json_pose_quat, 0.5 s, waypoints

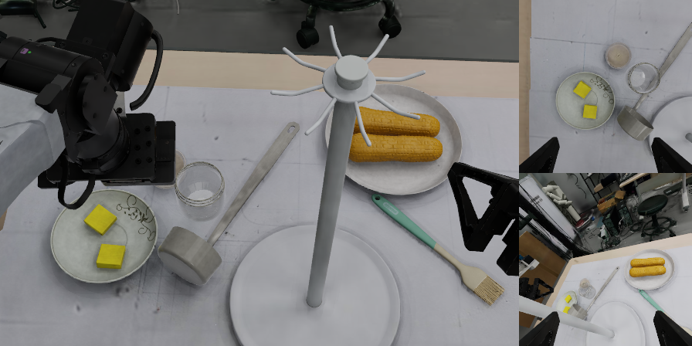R 266 -215 291, 85 42 -32, 23 -84 -50, 91. L 336 150 178, 32 2 -95, 8 -100 0, 89. Camera -74 -21 818, 54 3 -84, 5 -100 0
{"right": {"position": [0.266, -0.215, 0.291], "rotation": [0.284, -0.811, 0.037, -0.510], "gripper": 0.091}, "left": {"position": [0.336, 0.150, 0.178], "rotation": [0.005, -0.986, -0.039, -0.162], "gripper": 0.089}}

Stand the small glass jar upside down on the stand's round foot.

{"right": {"position": [0.262, -0.195, 0.299], "rotation": [0.418, -0.751, 0.027, -0.510], "gripper": 0.089}, "left": {"position": [0.365, 0.102, 0.125], "rotation": [0.017, -0.984, -0.070, -0.163]}}
